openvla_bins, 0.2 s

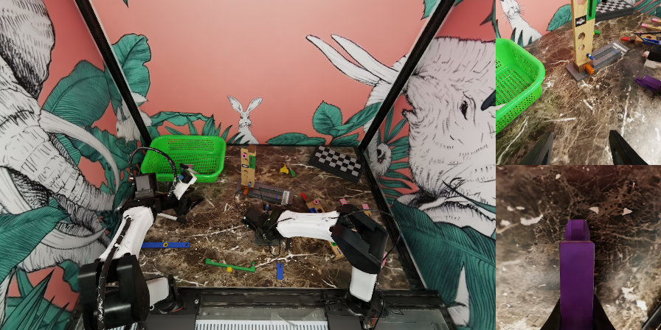R 73 292 877, -1 43 90, 100 0 1, 22. L -193 111 815, 65 -8 75, 63 60 -49, 55. Camera 879, 1 -64 -77

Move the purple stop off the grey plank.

128 128 128 128 129 128 0 128 128 128 128 128 128 153
